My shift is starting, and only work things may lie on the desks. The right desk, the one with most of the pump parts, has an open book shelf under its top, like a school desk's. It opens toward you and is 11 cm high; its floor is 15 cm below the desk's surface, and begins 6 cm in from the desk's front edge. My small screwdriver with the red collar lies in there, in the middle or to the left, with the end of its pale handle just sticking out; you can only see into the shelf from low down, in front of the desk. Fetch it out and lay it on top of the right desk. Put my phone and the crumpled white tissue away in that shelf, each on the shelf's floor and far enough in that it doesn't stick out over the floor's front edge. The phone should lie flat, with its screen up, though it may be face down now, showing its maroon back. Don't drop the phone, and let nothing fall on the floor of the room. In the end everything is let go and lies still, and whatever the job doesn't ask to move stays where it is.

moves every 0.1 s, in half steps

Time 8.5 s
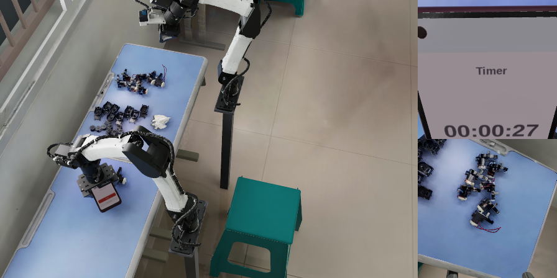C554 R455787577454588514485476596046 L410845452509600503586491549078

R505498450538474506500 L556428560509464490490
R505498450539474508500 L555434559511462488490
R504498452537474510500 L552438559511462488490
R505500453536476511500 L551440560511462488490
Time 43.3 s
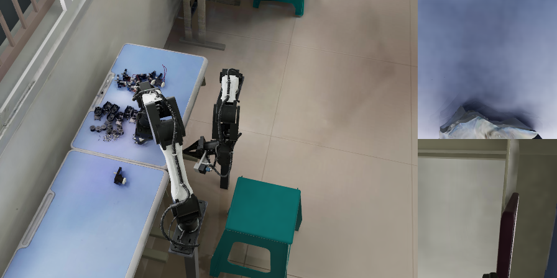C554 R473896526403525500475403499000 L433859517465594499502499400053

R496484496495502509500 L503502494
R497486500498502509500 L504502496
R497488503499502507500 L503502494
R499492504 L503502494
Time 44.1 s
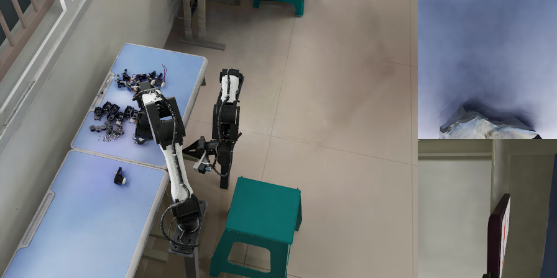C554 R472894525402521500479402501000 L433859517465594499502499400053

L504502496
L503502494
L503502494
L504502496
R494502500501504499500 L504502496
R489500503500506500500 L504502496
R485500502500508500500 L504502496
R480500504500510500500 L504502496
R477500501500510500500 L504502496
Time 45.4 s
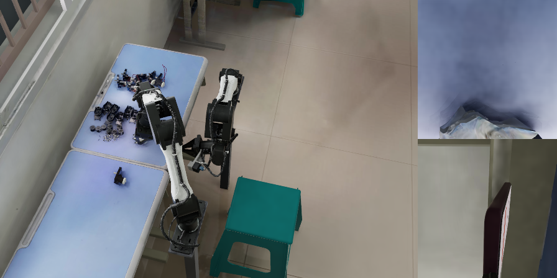C554 R468895529403521509479402500000 L433859517465594499502499400053

R477498490496508502500 L504502496
R476498491496508502500 L504502496
R475498488493508502500 L504502496
R474498490493510502500 L503502494
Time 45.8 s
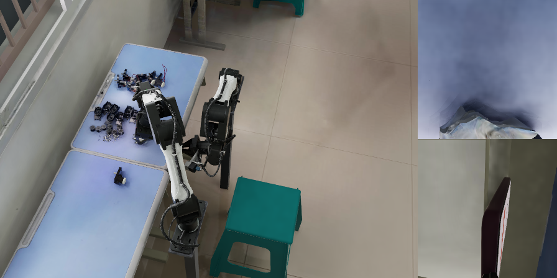C554 R465894530403520512480402500000 L433859517465594499502499400053

R474500490493510502500 L503502494
R474500490494510500500 L504502496
R474500490496508502500 L504502496
R474498490496508502500 L504502496
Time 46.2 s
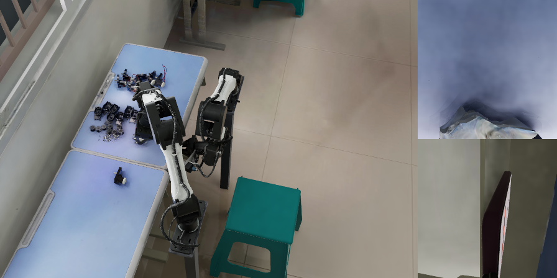C554 R463895530403520517480402501000 L433859517465594499502499400053

R474498490496508502500 L503502494
R474500490494510503500 L504502496
R474500490493510502500 L504502496
R473498491494510503500 L503502494
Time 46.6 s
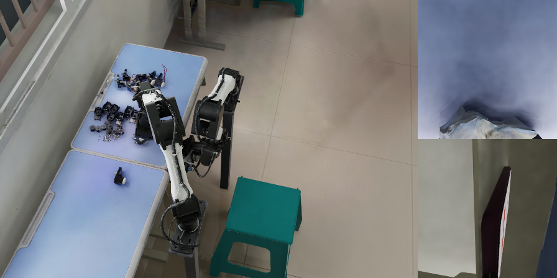C554 R460895531404519521481402503000 L433859517465594499502499400053

R473498494496508502500 L503502494
R473498494497508500500 L504502496
R473498491496508502500 L504502496
R471498490494508503500 L503502494
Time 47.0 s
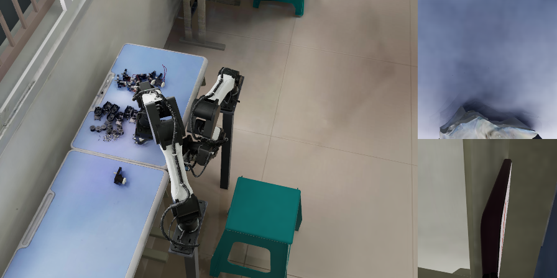C554 R457895532405519525481402502000 L433859517465594499502499400053

R477498487493506502500 L503502494
R484498488493504502500 L504502496
R495498485494500500500 L503502494
R501498482494498500500 L504502496
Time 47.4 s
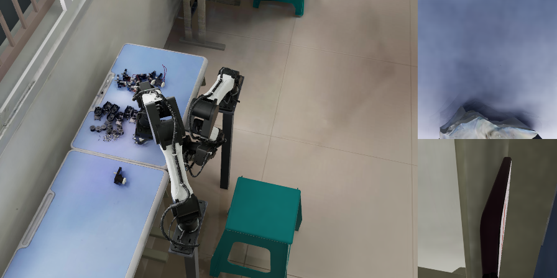C554 R456895533405519526481402502000 L433859517465594499502499400053

R505496480494496500500 L504502496
R509496478493494502500 L504502496
R512494475493492502500 L504502496
R511494480493494502500 L503502494
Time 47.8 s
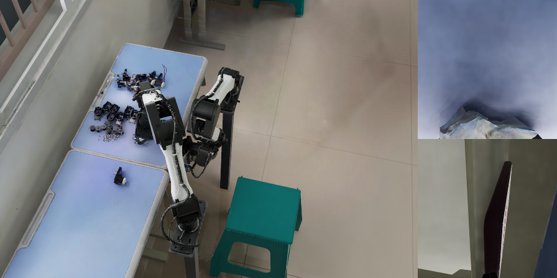C554 R458895531405519524481402502000 L433859517465594499502499400053

R511494485492494500500 L504502496
R512494487492494500500 L504502496
R515494487493494499500 L504502496
R516494482492492500500 L503502494
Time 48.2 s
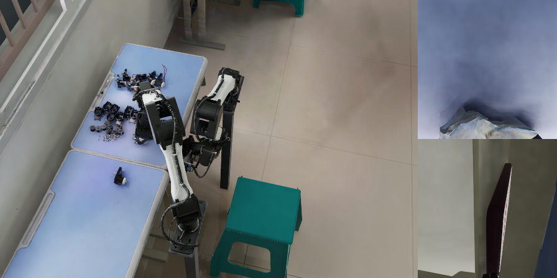C554 R460895531404519521480402501000 L433859517465594499502499400053

R516496482492492500500 L503502494
R516494482493492499500 L504502496
R516494482492492500500 L504502496
R516496482493492499500 L504502496
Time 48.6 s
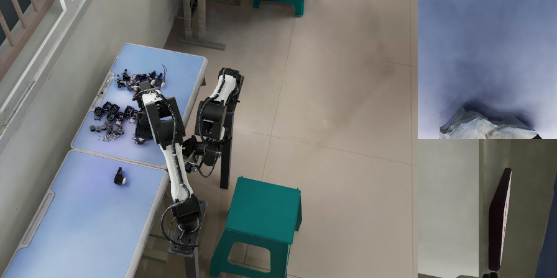C554 R463895530403520516480402501000 L433859517465594499502499400053

R518496484493492499500 L504502496
R518496484493492499500 L504502496
R512496487496494499500 L504502496
R507496490 L503502494
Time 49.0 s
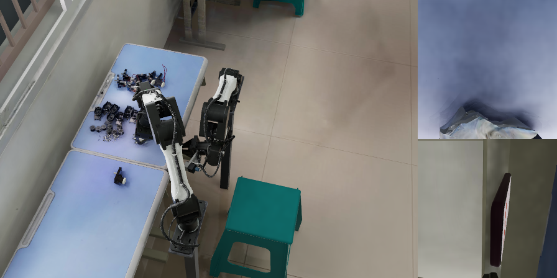C554 R465894529403520512480402501000 L433859517465594499502499400053

R501496490 L503502494
R500496492 L504502496
R500496492 L504502496
R500496492 L504502496
R500496492 L503502494
R500496492 L504502496
R514502467496492499500 L504502496
R526506442496482496500 L504502496
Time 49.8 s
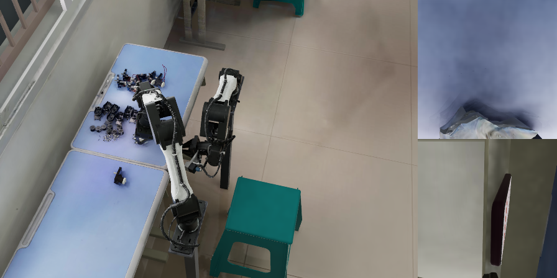C554 R466894528403520511480402500000 L433859517465594499502499400053

R543510420494474495500 L504502496
R549512415491472492500 L504502496
R553514413491470489500 L503502494
R537512436493480490500 L504502496
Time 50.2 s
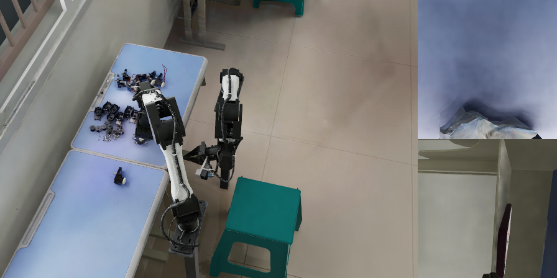C554 R474895517403522495478402499000 L433859517465594499502499400053

R543514442494480489500 L504502496
R554514441494476489500 L504502496
R567514434494470486500 L504502496
R576512432492468485500 L510484495
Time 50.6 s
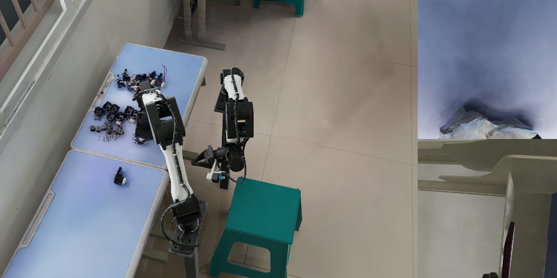C554 R483896510405525482476403495000 L433859517465594499502499400053

R578510436491468483500 L514464497
R577510440491470483500 L518450498
R580510449492470482500 L538432500499504504500
R582508453492470482500 L554418506502504510500
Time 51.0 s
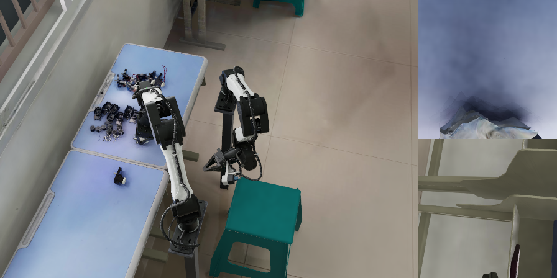C554 R495897503411529465472404493000 L436858515467594495501495400053

R585506456492470482500 L570406507505506513500
R588504461494470480500 L578400510511506518500
R588504470495470482500 L575400507515504522500
R590504474496470480500 L575410504515504525500
